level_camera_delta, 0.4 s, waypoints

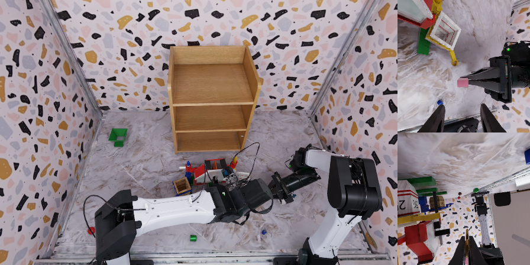R 250 779 349, -85 45 -26, 22 -15 -96, 3. L 189 709 317, 47 72 50, 72 -65 26, 41. Camera 883, 1 77 64, 100 -2 0

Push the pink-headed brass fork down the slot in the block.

R500499499499500500497 L514514517503498497499
